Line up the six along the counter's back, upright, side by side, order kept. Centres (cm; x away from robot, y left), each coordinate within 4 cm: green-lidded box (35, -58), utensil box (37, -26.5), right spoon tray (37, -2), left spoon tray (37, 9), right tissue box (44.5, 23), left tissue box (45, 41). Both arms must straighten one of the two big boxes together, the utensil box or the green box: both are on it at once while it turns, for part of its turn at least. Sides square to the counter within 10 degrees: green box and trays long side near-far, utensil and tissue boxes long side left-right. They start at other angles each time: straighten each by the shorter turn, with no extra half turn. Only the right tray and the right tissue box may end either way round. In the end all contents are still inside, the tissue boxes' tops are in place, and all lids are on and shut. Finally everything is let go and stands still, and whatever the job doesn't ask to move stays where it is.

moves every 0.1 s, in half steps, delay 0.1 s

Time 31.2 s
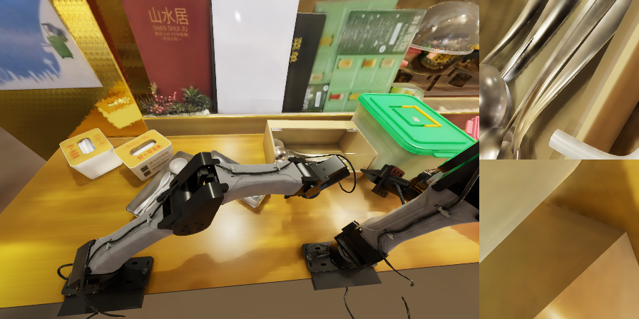C549 R616620342479544587456576451000 L554622338518567572545559433000

R505510509498502494500 L465516511502488512500
R489530493491504502500 L468514511503490510500
R489528480490502500500 L469514497500490510500
R489528468490502498500 L469512481499488508500
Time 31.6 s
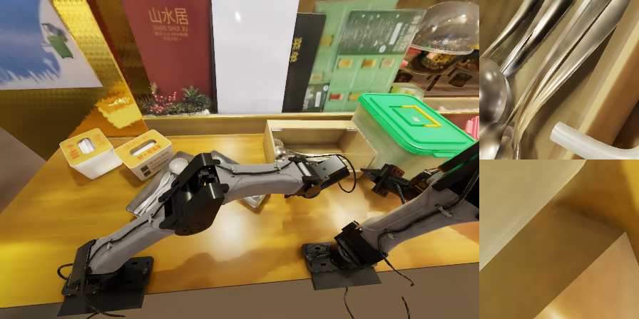C549 R615621342478544587455575451000 L553622338516568572545560434000

R493518457486502486500 L468506464491488502500
R494510448481502477500 L468498454483488496500
R487492443476498465540 L464480447477488491540
R486480442474496456540 L471446439472490482540
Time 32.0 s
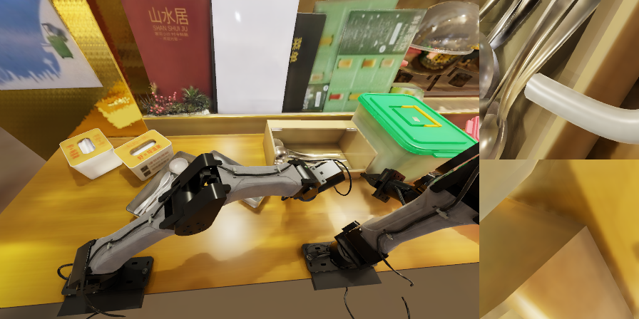C549 R615621337481548585458574448007 L549628337511571570548557434007

R476460439467496450540 L464408437469488471540
R466448437460496448531 L452392436463486468533
R456424446457496447523 L426394442462484469525
R452406457455494449509 L407402452460482473509
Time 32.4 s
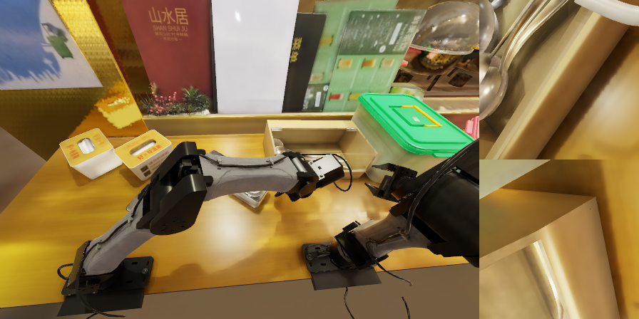C549 R612611329493561579477576440065 L544619329515579560558542430067

R453388477458494452500 L378420465461482478500
R456384484459498456500 L358428484464480481500
R460388492461504462500 L339444500467480485500
R465388495462510466500 L340452504473482486500
